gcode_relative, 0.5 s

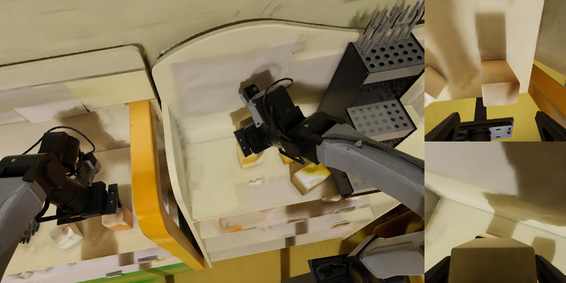R 352 -125 151, 58 20 -79, 34 -94 1, 91. L 209 274 128, -1 -12 -99, 1 -99 12, 88. Camera -7 1 777, 48 -2 -88, -14 -99 -5

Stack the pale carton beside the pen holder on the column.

T1 G91 G1 X-36.6 Y-17.4 Z49.0 A-1.5 B3.8 C3.8 S92.0
T2 G91 G1 X0.0 Y0.0 Z0.0 A0.0 B0.0 C0.0 S87.3
